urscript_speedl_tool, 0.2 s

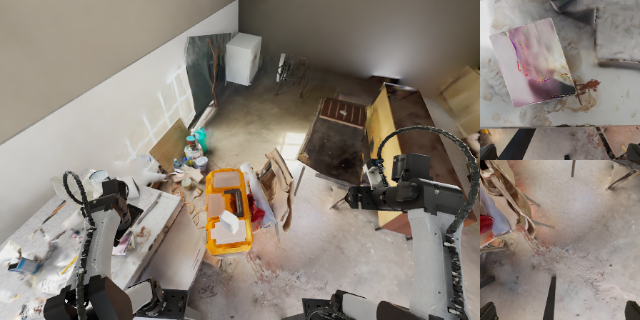R 398 547 316, 3 88 48, 100 -1 -5, 93. L -413 706 282, -33 94 11, 35 1 94, 93. Camera 865, 1 75 66, 100 -1 0

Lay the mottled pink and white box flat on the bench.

speedl(in_tool([0.000, 0.000, 0.000, 0.00, 0.00, 0.00]), a=5) # right
rq_move(0) # right
speedl(in_tool([0.016, -0.053, 0.151, 0.22, 0.09, -0.48]), a=5) # left
rq_move(0) # left
